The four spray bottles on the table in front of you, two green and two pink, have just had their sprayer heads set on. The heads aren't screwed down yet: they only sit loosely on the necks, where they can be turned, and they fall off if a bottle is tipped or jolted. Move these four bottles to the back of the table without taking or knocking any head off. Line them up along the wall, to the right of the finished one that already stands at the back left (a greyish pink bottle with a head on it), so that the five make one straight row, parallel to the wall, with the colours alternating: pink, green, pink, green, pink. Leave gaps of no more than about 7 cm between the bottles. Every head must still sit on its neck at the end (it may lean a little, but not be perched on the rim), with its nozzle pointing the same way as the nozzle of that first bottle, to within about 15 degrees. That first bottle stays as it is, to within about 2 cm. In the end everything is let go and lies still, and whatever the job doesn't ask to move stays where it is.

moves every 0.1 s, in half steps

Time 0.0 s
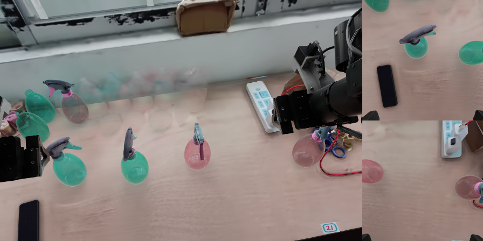C552 R555604330493588547599499516092 L420603307494587549599498515092

R488498514512488502500 L495504509499502504500
R476496531524476503500 L491508519497504508500
R465506532536466505500 L489522525492514513500
R458506527545458508500 L486532528490522517500
R453508518549452511500 L485524532491534525500
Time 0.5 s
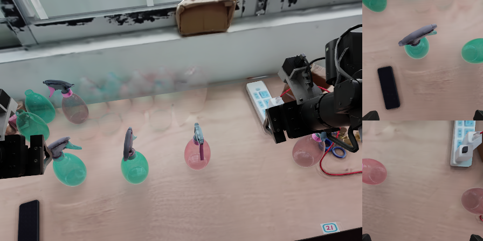C552 R551612332485584552596500529092 L419606309495589546600501509092

R451506519553448513500 L485512536494540529500
R449510521550448515500 L484512540492544531500
R445514521550446517500 L484512540492546531500
R445510521552446517500 L484512540490548531500
R445508519554446520500 L482510540490550529500
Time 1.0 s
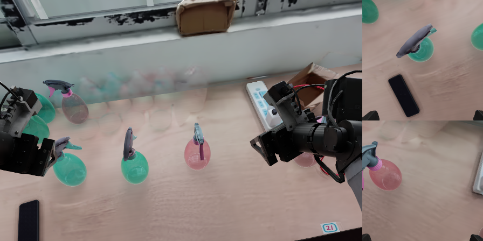C552 R545622332465573558587501550092 L417612315494592539598512486092

R447512521552446521500 L485510534488550527500
R447516521549446523500 L488514529484552526500
R449516519547446525500 L490516527483552524500
R449516515547446527500 L490516527483552524500
R451518516545446528500 L489516523481552522500
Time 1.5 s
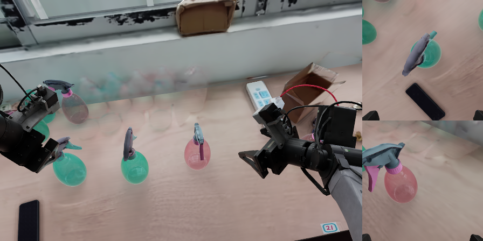C552 R538634334441556558570501571092 L415616322494594533588521457092

R450518513547448529500 L491518519479552519500
R449522515541452528500 L494516517479552517500
R453522516533460527500 L496516512480548515500
R460512515527468524500 L497514506482540512500
R465508507520476519500 L498512502482536512500
